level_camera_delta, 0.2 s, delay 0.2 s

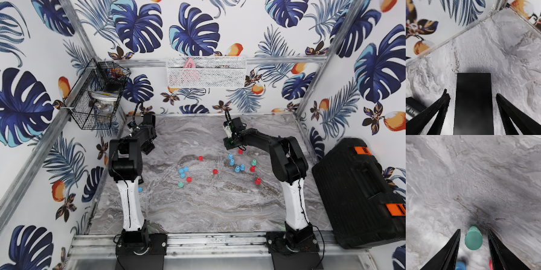R 135 846 625, -20 86 47, 92 0 40, 46. L -361 831 631, -50 79 35, 57 0 82, 83. Camera 881, -1 77 63, 100 2 0

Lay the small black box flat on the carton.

R500473498500500500501 L501528498500501500501
